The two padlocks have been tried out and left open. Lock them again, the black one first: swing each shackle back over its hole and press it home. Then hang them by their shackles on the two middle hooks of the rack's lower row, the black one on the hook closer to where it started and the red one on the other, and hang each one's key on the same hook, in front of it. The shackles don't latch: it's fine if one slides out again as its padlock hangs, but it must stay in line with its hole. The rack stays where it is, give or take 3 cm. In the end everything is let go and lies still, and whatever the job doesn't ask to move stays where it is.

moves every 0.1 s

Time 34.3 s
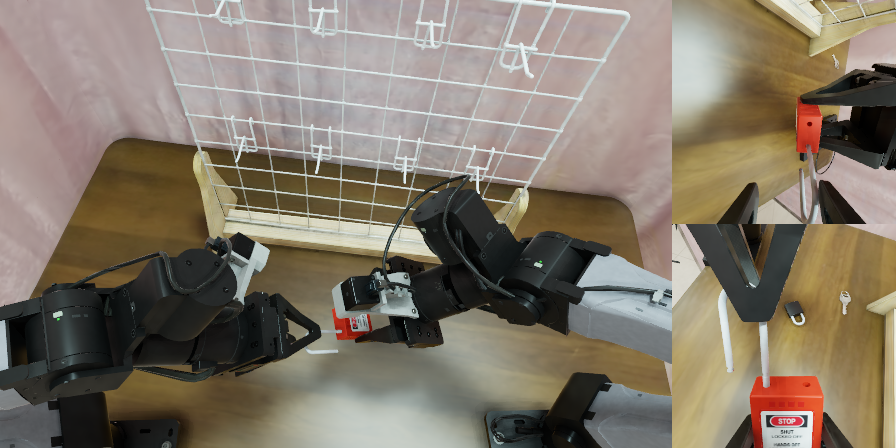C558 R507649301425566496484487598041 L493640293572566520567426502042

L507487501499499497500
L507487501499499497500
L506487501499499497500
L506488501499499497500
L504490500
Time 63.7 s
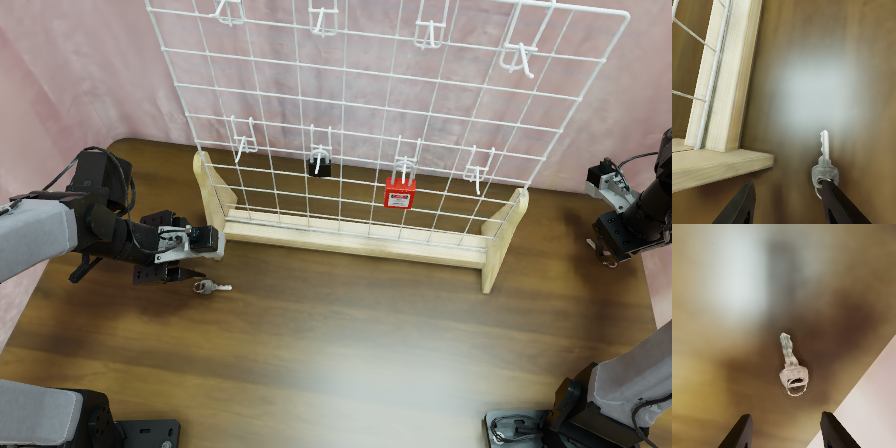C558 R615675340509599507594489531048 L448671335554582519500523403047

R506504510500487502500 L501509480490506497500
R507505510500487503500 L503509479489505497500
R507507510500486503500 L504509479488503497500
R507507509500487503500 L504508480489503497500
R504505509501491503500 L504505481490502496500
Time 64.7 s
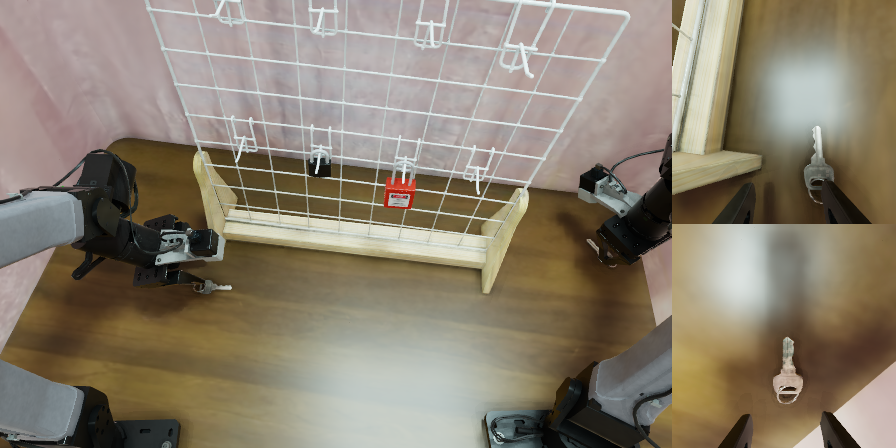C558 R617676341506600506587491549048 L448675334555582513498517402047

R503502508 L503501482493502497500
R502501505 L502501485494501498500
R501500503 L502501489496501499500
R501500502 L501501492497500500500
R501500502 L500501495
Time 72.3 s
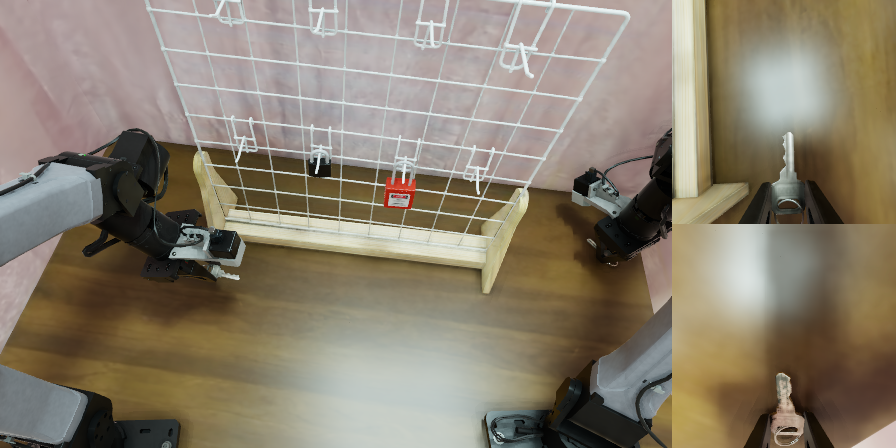C558 R617684343501600501588499548024 L456666328547588498478509403024

L515463499519517514500
L516462500520517514500
L517462500520517513500
L518462501521516513500
L518462502522516513500
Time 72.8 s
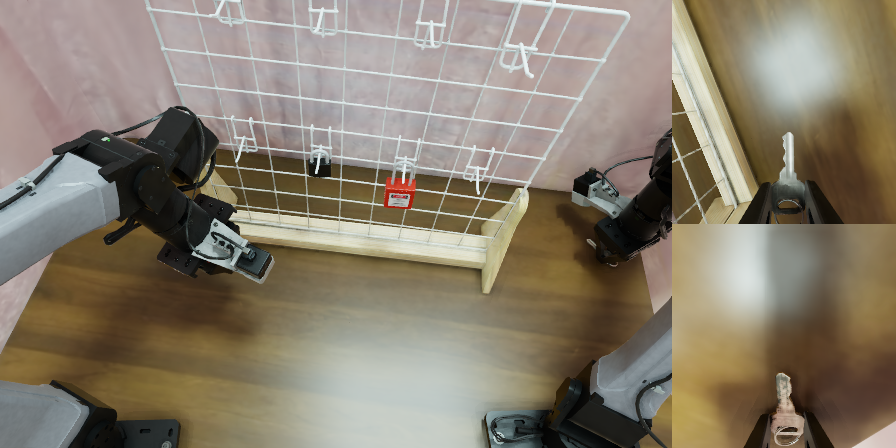C558 R617684343501600501588499548024 L466654326533594505451521415024

L518461503523516512500
L519460505523515512500
L520460507524515511500
L522461508524515511500
L522464509524515512500
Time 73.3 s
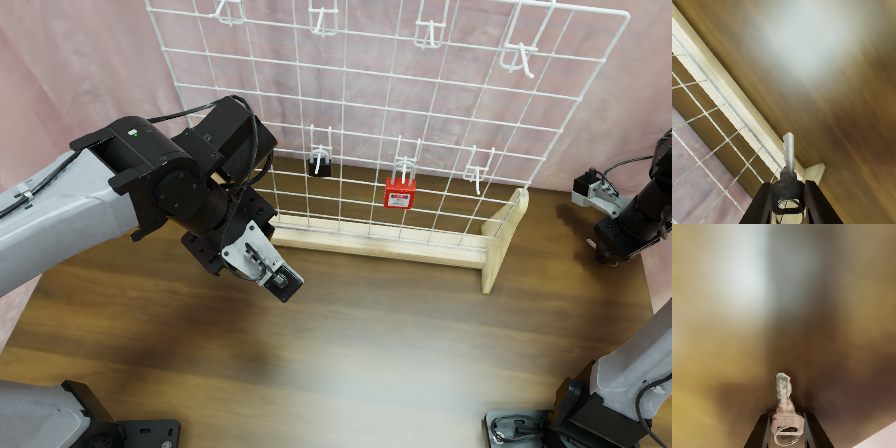C558 R617684343501600501588499548024 L475642324523596518431529433024

L523467511523515513500
L524469512523515513500
L524469513524515513500
L523468513524515512500
L522468514524515512500
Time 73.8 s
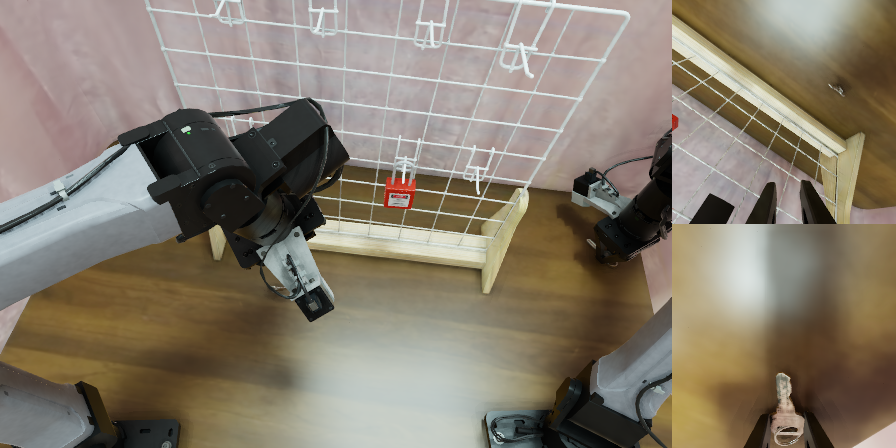C558 R617684343501600501588499548024 L488631325514592536413529461018

L522468515525515512500
L500500500500500500500
L500500500500500500500
L498501500
L502494501502499498500
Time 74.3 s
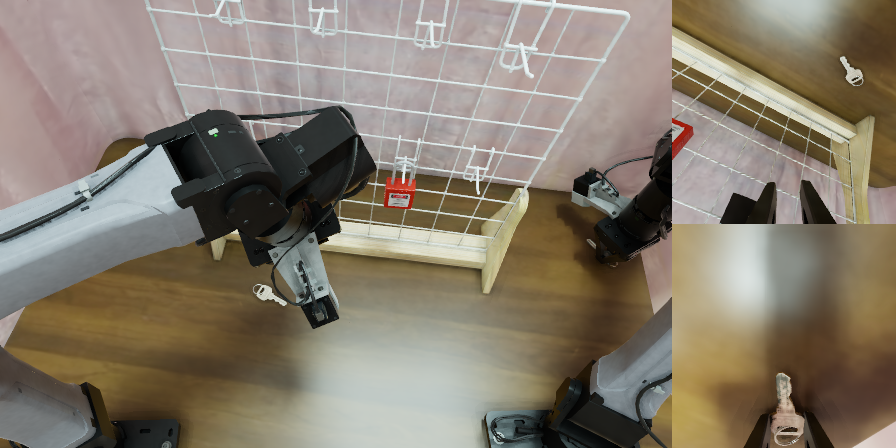C558 R617684343501600501588499548024 L490630325510591540408523469018

L503494503503499497500
L504493504503499496500
L505493505503499496500
L505493505503499496500
L505493504503499496500
L504493504503499496500
L504494504503499497500
L503494503502499497500
L503495502502499497500
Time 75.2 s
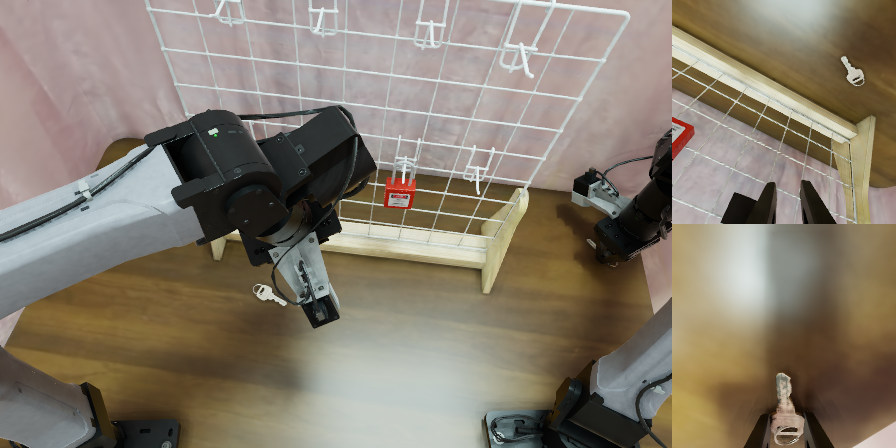C558 R617684343501600501588499548024 L491630325511591540408524469018

L502495502
L501496501
L500496501
L499497500
L499497500
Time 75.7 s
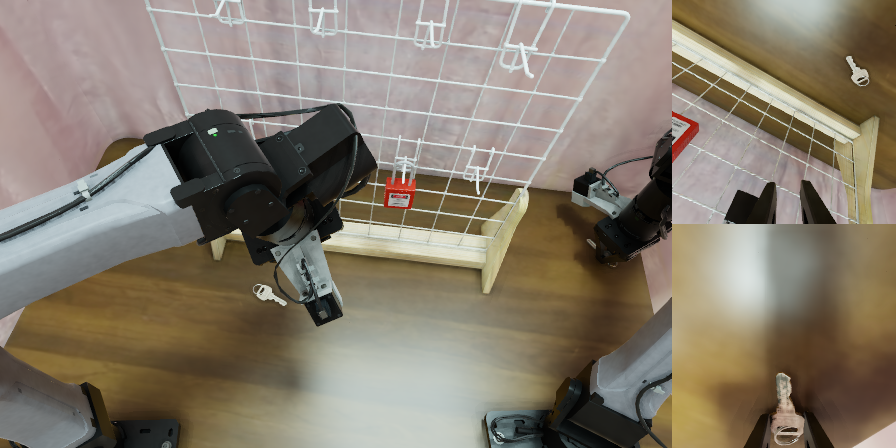C558 R617684343501600501588499548024 L491629325512591541409526469018

L499497500
L499498500
hold
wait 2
R500496500 L495499500500496499500
R500492500 L491497499499491497500
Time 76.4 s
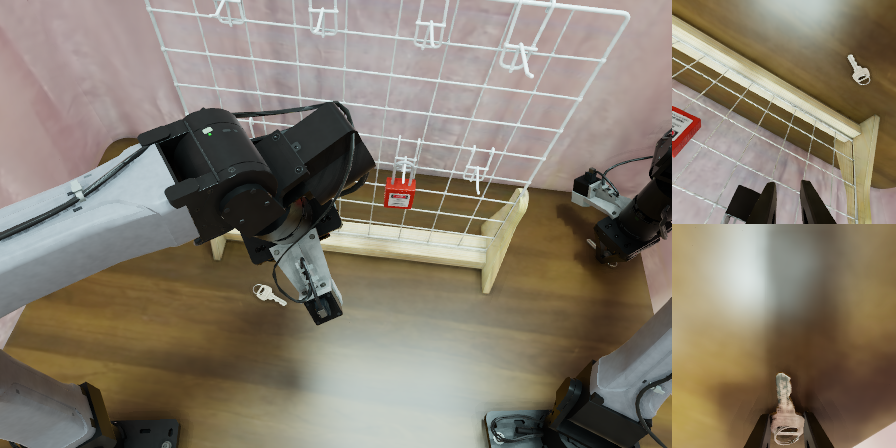C558 R617684343501600500588499548024 L491628325513590542410528467018

R500483500 L486496499499486495500
R501474501 L482497498498483495500
R502465500503493495500 L478499497498481495500
R505456502506487489500 L475503497497479496500
R505452498508481485500 L472506497496478496500
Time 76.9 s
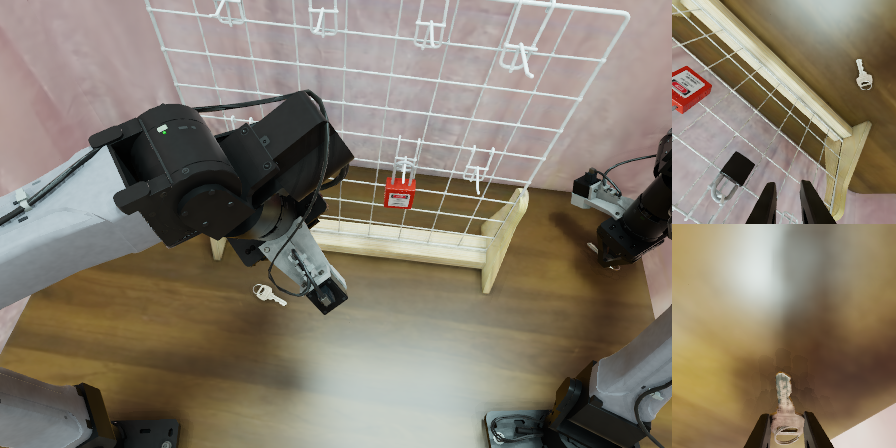C558 R614677339500600498585501553024 L488623324516587546422540452018

R503456489506477482500 L470508498495477497500
R502461480504475481500 L470508498495476497500
R502463478504474480500 L470508498495476496500
R502462480505474479500 L470509497495476496500
R501462481505474478500 L470509497495476496500
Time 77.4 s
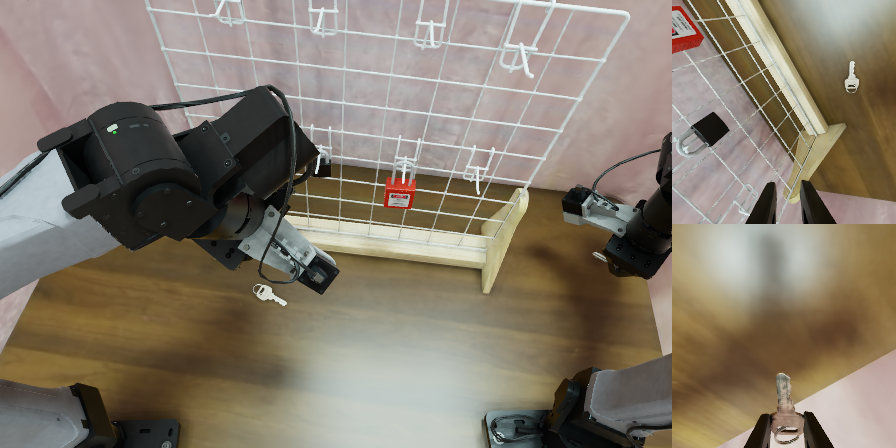C558 R608664328514599506565486575024 L480621324513587548442546433018

R499462483505474478500 L471508497496476496500
R497463484505475478500 L471509498496475496500
R493465489505476479500 L471509498496475496500
R489466493505476479500 L471509498496475495500
R484468500505477479500 L472509498496475495500
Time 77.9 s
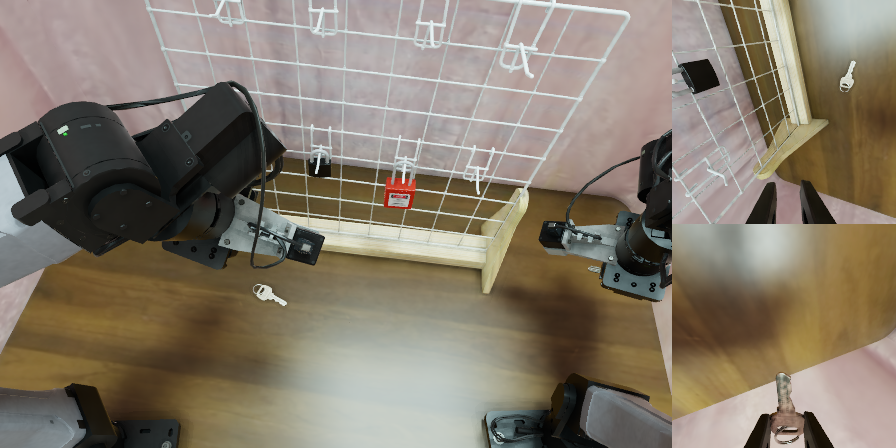C558 R600654321527594519532472591024 L472619323510586550469551420018

R481468504505478479500 L473509498496475495500
R478469508506480479500 L473510499496475495500
R477468510508482480500 L473511499496475495500
R476466513511484481500 L474511499497475495500
R475464516514486483500 L475510499497475495500
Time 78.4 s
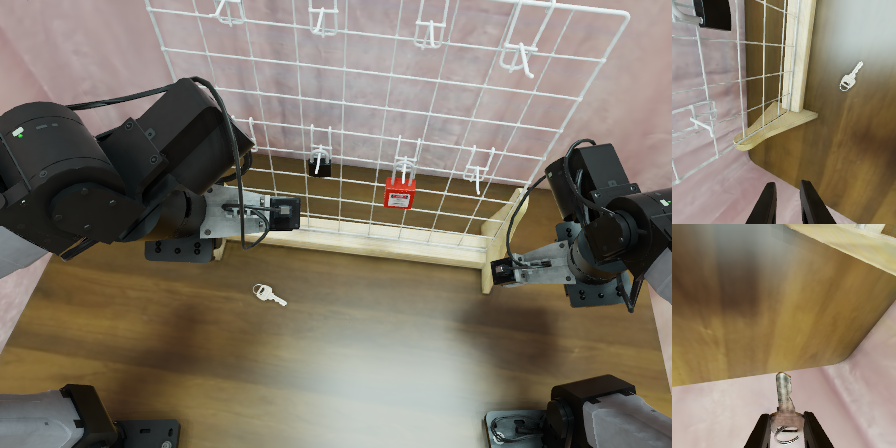C558 R584649319534589530489472595024 L465618323506585552499552415018

R487465518515493487500 L480511499497482498500
R484464520517494489500 L480511499497481498500
R479465521517492488500 L480511499497480497500
R480468521516492490500 L482511499497484499500
R477468521517492491500 L480511499498483498500
